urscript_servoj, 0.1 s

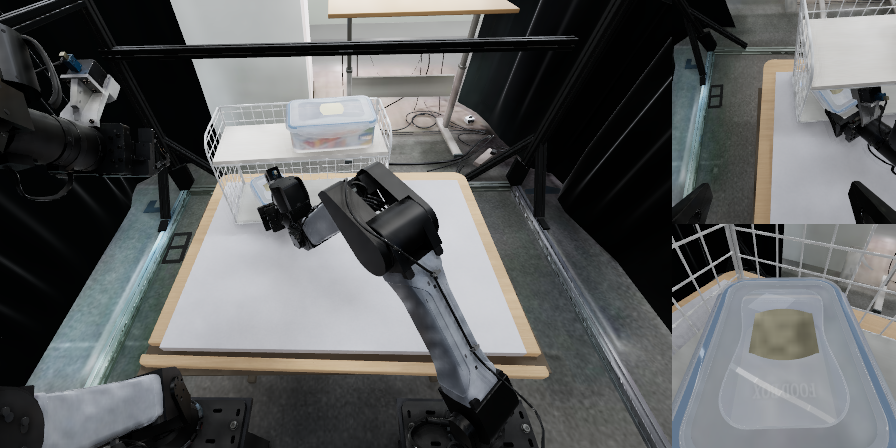R joints 39 137 81 28 8 4, 493 137 30, 77 44 -46, 50 -87 0, 82. L joints 19 71 83 -59 13 14, 321 300 309, 69 0 -72, 0 -100 0, 94. Camera -55 -34 585, 65 2 -76, 1 -100 -2
servoj([0.6810, 2.3878, 1.4150, 0.4854, 0.1395, 0.0642]) # right
rq_move(35) # right
servoj([0.3366, 1.2447, 1.4403, -1.0241, 0.2324, 0.2365]) # left
rq_move(2) # left

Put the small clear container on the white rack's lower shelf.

servoj([0.6798, 2.3912, 1.4113, 0.4923, 0.1390, 0.0637]) # right
rq_move(0) # right
rq_move(0) # left
